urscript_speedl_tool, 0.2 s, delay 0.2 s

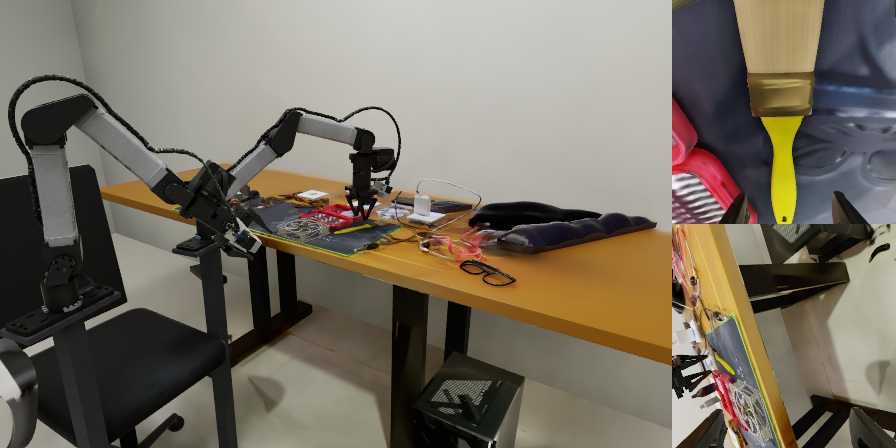R -188 392 1028, 68 65 34, -58 76 -30, 75. L 79 433 1390, -1 100 0, 52 0 -86, 50. Camera 486, 0 32 95, 100 0 0

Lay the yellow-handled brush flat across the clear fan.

speedl(in_tool([0.000, 0.000, 0.000, 0.00, 0.00, 0.00]), a=5) # right
rq_move(47) # right
speedl(in_tool([-0.001, 0.000, 0.034, 0.00, 0.00, 0.00]), a=5) # left
rq_move(118) # left
